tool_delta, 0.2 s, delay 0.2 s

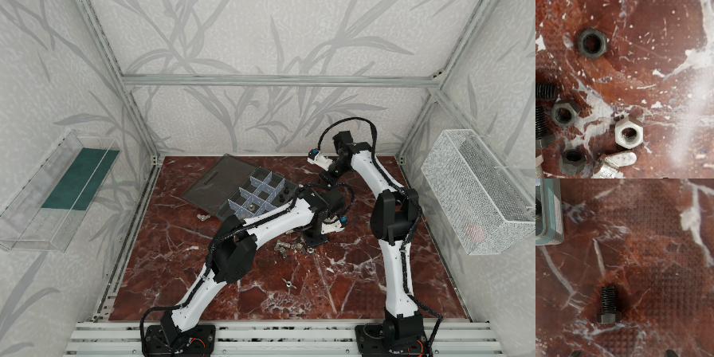R 215 796 649, -32 91 28, 61 -3 80, 44. L 150 809 395, 15 99 6, 26 2 -96, 41. Camera 886, 0 77 63, 100 0 0

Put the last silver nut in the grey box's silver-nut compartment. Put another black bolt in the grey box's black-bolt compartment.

R495494515504499500501 L498504501497499501501
